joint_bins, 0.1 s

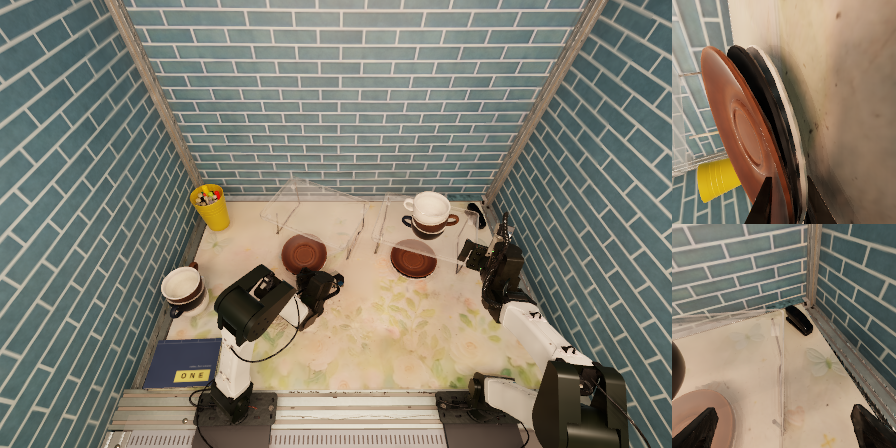R joints -6 67 33 12 10 9, 370 -377 192, 89 -28 -37, -33 -94 -8, 96. L joints -38 115 38 40 -44 64, 389 152 24, 88 20 -42, -42 -6 -91, 21. Camera -132 57 892, 65 -1 -76, -1 -100 0

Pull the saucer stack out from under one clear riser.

128 128 128 128 128 128 255 123 125 126 121 123 121 49
